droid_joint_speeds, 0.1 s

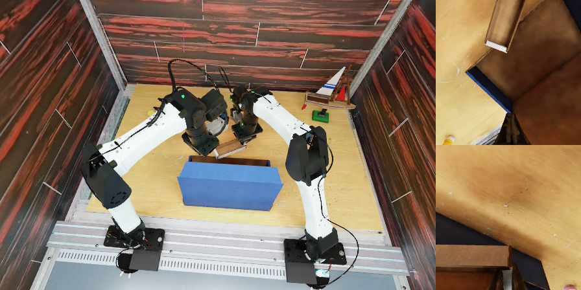R joints 32 129 120 -78 -4 3, 372 -55 108, -2 7 -100, 49 -87 -7, 8. L joints -42 97 99 -83 1 -2, 246 81 222, 10 -13 -99, -64 -76 3, 0. Camera -159 16 883, 55 3 -84, 7 -100 1

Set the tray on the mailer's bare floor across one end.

[0.00, -0.31, -0.49, 0.12, -0.01, -0.72, 1.00, 0.03, 0.01, -0.02, 0.02, 0.01, 0.02, 1.00]
